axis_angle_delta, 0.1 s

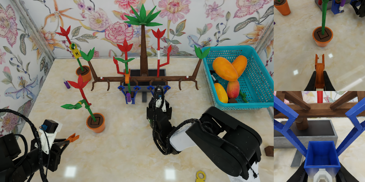R 430 -44 51, 97 0 -24, 0 -100 0, 40. L 197 287 137, 70 -32 -64, -43 -91 -1, 13. Camera -2 -1 710, 59 7 -80, 4 -100 -5

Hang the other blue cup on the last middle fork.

right position: 0.0 -0.1 -0.1; rotation: -0.55 0.67 -0.49 0.7; gripper: 5.8
left position: 0.0 0.0 0.0; gripper: 0.0
